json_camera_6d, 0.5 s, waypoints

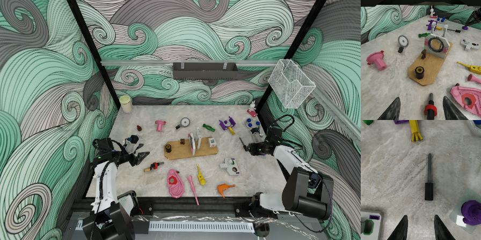R 420 168 878, -13 16 98, 98 -13 15, 35. L -184 151 752, 71 -17 68, 64 56 -52, 59. Camera 861, 0 -65 -76
{"right": {"position": [0.420, 0.168, 0.878], "rotation": [-0.155, -0.978, 0.141, 0.979, -0.133, 0.155], "gripper": 0.035}, "left": {"position": [-0.184, 0.151, 0.752], "rotation": [0.298, -0.809, -0.507, 0.639, 0.563, -0.524], "gripper": 0.059}}

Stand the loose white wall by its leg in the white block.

{"right": {"position": [0.376, 0.164, 0.808], "rotation": [-0.272, -0.937, -0.220, 0.860, -0.340, 0.381], "gripper": 0.051}, "left": {"position": [-0.087, 0.143, 0.788], "rotation": [0.519, -0.779, -0.353, 0.479, 0.607, -0.634], "gripper": 0.054}}
